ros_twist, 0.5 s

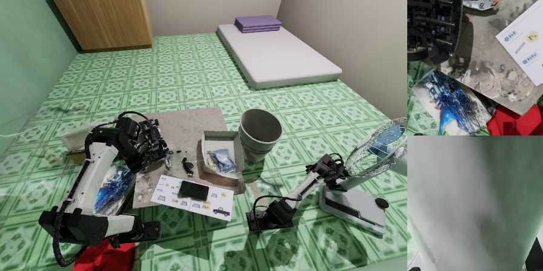R 164 -866 -87, -50 -84 -22, -86 51 2, 80. L 247 272 235, 20 -2 -98, -85 -51 -17, 93. Camera -117 8 849, 62 -4 -79, -8 -100 -1

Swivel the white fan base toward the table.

right_twist: {linear: {x: 0.001, y: 0.001, z: -0.001}, angular: {x: 0.00, y: 0.00, z: 0.00}}
right_gripper: {position: 0.020}
left_twist: {linear: {x: 0.000, y: 0.000, z: 0.000}, angular: {x: 0.00, y: 0.00, z: 0.00}}
left_gripper: {position: 0.094}
